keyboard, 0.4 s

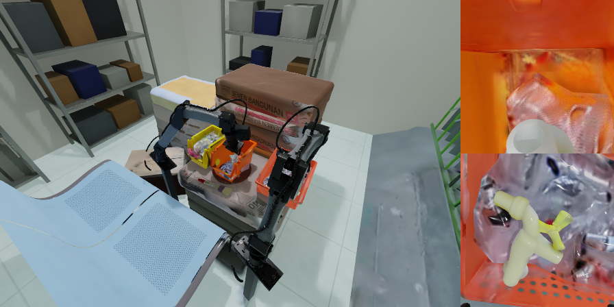R 298 652 619, -13 98 12, 35 -6 93, 81. L 32 727 847, 19 94 27, 79 2 -62, 40. Camera 841, 0 66 75, 100 0 0

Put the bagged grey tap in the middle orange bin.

L> a1 x40
